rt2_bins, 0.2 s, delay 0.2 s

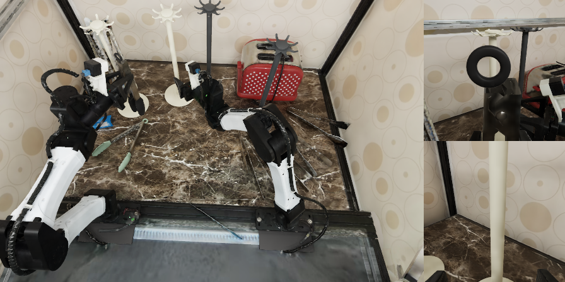R 484 76 196, 79 62 -1, 62 -79 -1, 73. L 331 227 342, 89 -46 3, -46 -89 0, 27. Camera -158 -40 862, 48 0 -88, 4 -100 2

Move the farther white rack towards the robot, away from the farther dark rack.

0 141 135 133 130 125 128 100 128 128 128 128 128 128 255
